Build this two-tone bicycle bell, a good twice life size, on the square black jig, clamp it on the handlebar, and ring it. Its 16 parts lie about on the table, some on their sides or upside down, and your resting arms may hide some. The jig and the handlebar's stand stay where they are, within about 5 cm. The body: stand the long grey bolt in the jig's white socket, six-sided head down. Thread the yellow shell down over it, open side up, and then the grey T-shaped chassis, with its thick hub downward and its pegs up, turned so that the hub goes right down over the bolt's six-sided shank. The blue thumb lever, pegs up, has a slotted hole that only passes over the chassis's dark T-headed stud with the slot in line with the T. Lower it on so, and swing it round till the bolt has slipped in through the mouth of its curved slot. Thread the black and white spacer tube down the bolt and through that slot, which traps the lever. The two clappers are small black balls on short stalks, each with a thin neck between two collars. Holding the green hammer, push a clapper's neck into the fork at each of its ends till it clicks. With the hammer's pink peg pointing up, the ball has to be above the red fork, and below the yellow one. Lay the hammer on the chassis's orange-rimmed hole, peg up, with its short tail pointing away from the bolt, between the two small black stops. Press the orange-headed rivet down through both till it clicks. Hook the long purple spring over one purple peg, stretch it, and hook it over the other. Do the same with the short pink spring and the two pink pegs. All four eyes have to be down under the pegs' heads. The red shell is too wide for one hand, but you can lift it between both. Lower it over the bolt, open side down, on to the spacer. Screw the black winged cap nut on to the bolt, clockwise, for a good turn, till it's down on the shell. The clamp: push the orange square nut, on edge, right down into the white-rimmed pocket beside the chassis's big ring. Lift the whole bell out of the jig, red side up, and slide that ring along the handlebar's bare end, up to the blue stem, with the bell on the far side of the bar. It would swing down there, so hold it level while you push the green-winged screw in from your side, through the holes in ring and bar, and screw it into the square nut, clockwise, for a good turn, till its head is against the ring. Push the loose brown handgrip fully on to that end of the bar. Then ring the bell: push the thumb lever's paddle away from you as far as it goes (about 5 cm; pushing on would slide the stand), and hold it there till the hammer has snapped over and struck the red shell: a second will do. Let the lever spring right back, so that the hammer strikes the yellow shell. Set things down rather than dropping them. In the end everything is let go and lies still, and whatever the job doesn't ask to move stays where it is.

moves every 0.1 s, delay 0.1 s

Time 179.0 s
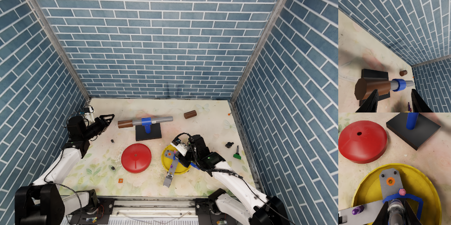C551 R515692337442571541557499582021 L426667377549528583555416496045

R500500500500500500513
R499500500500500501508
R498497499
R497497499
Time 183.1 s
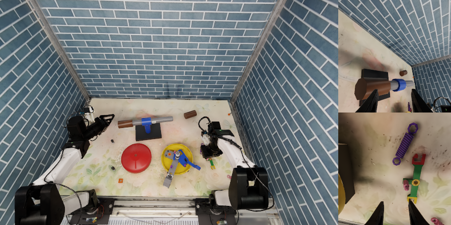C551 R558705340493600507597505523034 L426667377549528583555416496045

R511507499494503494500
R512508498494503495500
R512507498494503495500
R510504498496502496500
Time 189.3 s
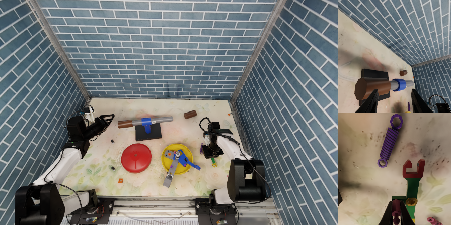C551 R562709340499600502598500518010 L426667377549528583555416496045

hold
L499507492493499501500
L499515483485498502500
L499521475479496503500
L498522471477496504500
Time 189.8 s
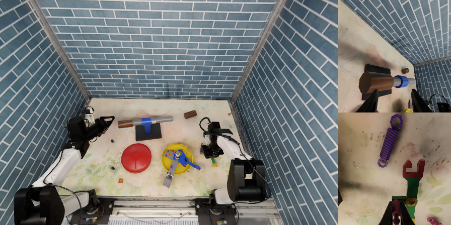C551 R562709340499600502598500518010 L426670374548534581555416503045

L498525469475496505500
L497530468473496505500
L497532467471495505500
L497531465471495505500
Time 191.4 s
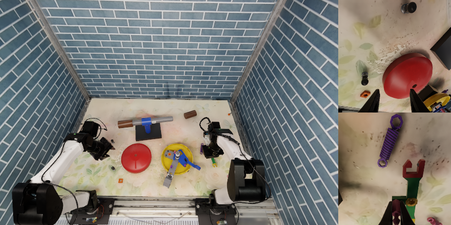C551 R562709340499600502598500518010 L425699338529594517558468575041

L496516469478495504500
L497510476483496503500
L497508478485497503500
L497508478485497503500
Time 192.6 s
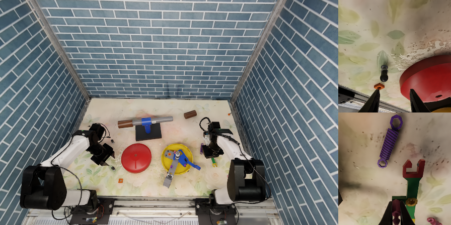C551 R562709341499600502598500518010 L424706329525596493555492583041

L498504482490498502500
L498503482490498502500
L497503482490498502500
L498503484492499502500
L498502488494499501500
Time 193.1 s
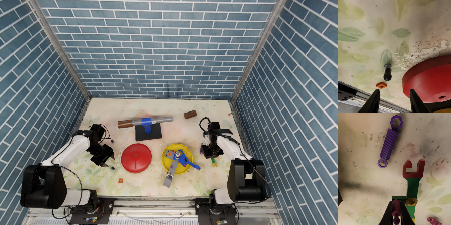C551 R562709341499600502598500518010 L424707327525596489554496584041

L499502492496500501500
L500501496
hold
hold
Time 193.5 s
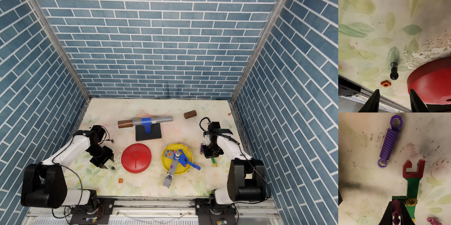C551 R562709341499600502598500518010 L423707325524596485553500585041

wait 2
L502508499501503500500
L504515498501505501500
L504519499502506501500
L504517504503506501500
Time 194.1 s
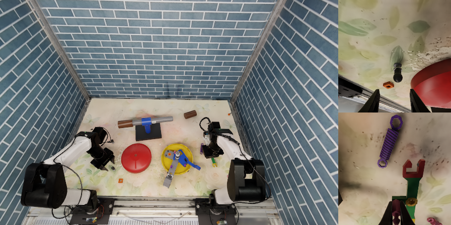C551 R562709341499600502598500518010 L424710322523596482556503583041

L503514507504505501500
L502509508505504500500
L502508507504503500500
L501508506504502500500
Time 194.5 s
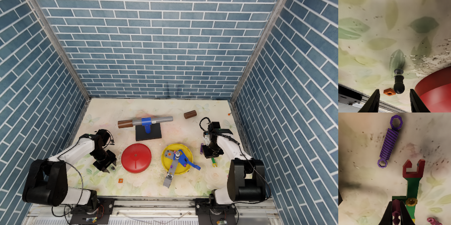C551 R562709341499600502598500518010 L425714322521596481558503581041

L502509506504502500500
L502509505503502500500
L502507506503502500500
L502505506503502499500
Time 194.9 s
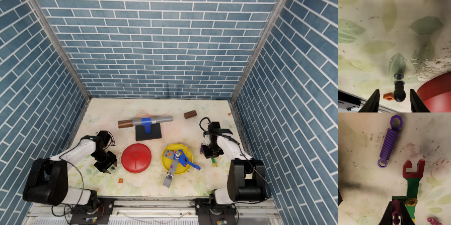C551 R562709341499600502598500518010 L425717321520596482560503580041

L501503506503501499500
L501501506503501499500
L501500505
L501500505
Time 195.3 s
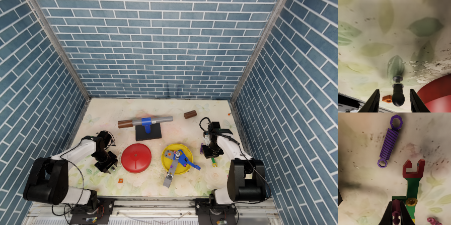C551 R562709341499600502598500518010 L425717322520596482560502580041

L501500505
L500500504
L500500503
hold
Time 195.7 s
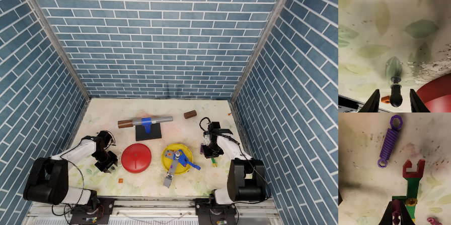C551 R562709341499600502598500518010 L426718322520596483560501580041

hold
hold
hold
L500500500500500500460
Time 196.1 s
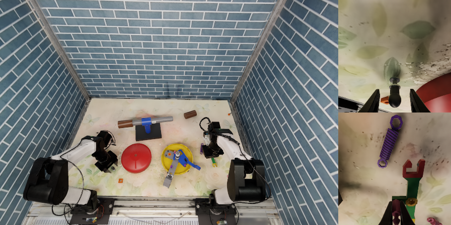C551 R562709341499600502598500518010 L426718323520597484561500579041

L500500500500500500460
L500500500500500500482
L500500500500500500486
L500500500500500500486
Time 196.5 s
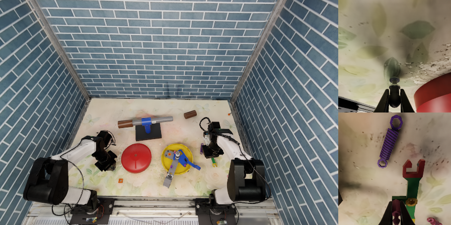C551 R562709341499600502598500518010 L426718323520597484561500579015

L500500500500500500486
L500490500
L500481500
L500472500
L500465501
L500473500
L500483497
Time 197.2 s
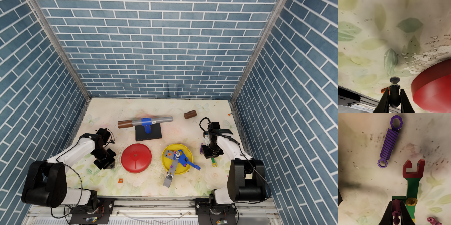C551 R562709341499600502598500518010 L426711324521597485561499579015

L500491495
L500493497
L500493500
L500493501
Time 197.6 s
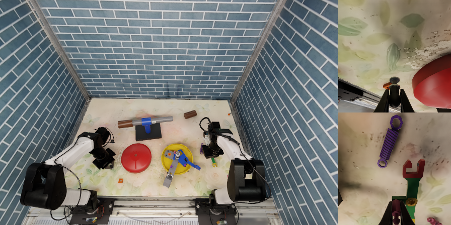C551 R562709341499600502598500518010 L426710322520596483561501579015

L500494502
L500495502
L500498501
hold
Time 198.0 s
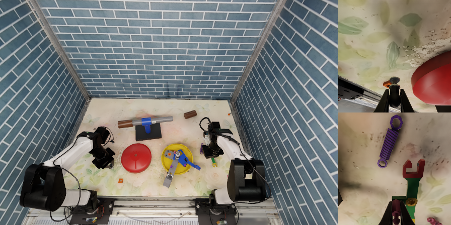C551 R562709341499600502598500518010 L426708323520597484561500579015

hold
hold
L505494500505505497490
L511488499511510495490
L515483498515515492490
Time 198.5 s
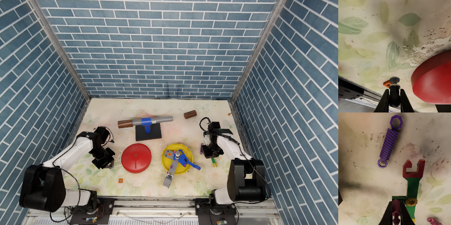C551 R562709341499600502598500518010 L426707323521597486562498578015

L518483496516517490490
R492488500503502503492 L516490494513516491490
R484475500506505506492 L514494493510515492490
R478462499508507509492 L514495495510514493490
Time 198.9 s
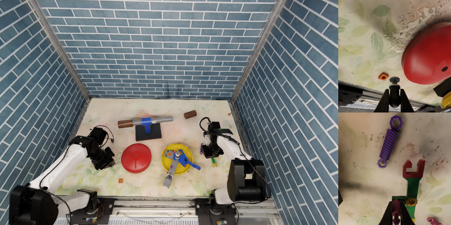C551 R562707341499600504599500516010 L430700322528596501573478565015

R480468498507506509492 L511498498507510495490
R477469495505506511492 L511498498508510495490
R474471492504507512492 L512497499509511494490
R470466492505508514492 L513495499510512493490
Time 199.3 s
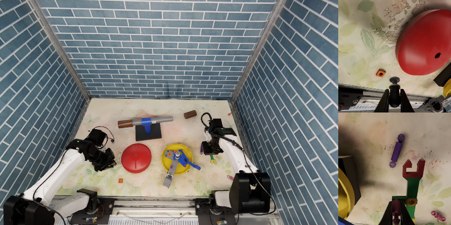C551 R557697342493599514599506511010 L433697321532594505578470555015

R466461494508509516492 L515492500512514493490
R465460495508509518492 L516492499513515493490
R468468495505508517492 L515494500512514493490
R467469495505508519492 L515493500513514493490
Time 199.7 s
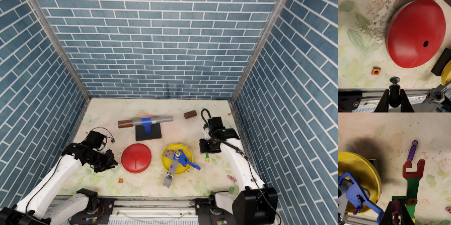C551 R549686341483596524599516505010 L435694320538592511582461542015

R464469496505508521492 L516491501514515493490
R468473496504506519492 L515493502513513493490
R465469498505505521492 L515491502514514493490
R462468500506505523492 L517491502515515493490
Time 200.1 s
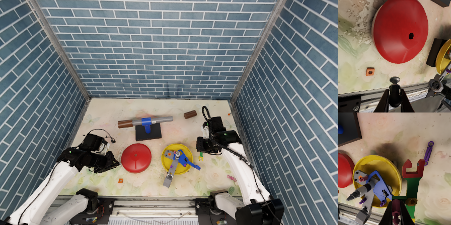C551 R540678340469590530594533498010 L439690319545587518584452525015

R466472501505504520492 L515492502513514494490
R464469502506503522492 L516490503515515493490
R461467503505503524492 L517489504516515493490
R466471504505502520492 L516492504514513494490
